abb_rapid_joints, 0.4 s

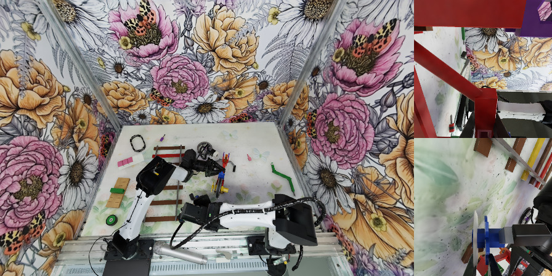R joints 76 92 52 -28 35 -44, 176 -7 86, 64 15 -75, 68 33 65, 12. L joints -35 140 75 66 71 -91, 323 -116 102, -27 -96 0, 0 0 100, 16. Camera -98 -26 885, 63 -1 -77, -3 -100 0
T_ROB_R: MoveAbsJ [76.0,91.6,51.6,-28.5,35.0,-43.9], vmax, fine, tool0;
T_ROB_R: g_MoveTo 12.3;
T_ROB_L: MoveAbsJ [-35.0,140.5,74.6,66.2,70.7,-90.9], vmax, fine, tool0;
T_ROB_L: g_MoveTo 16.0;

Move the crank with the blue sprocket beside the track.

T_ROB_R: MoveAbsJ [75.0,96.9,47.5,-14.0,37.6,-50.3], vmax, fine, tool0;
T_ROB_R: g_MoveTo 0.0;
T_ROB_L: MoveAbsJ [-35.1,140.3,74.3,65.1,70.3,-91.3], vmax, fine, tool0;
T_ROB_L: g_MoveTo 0.0;
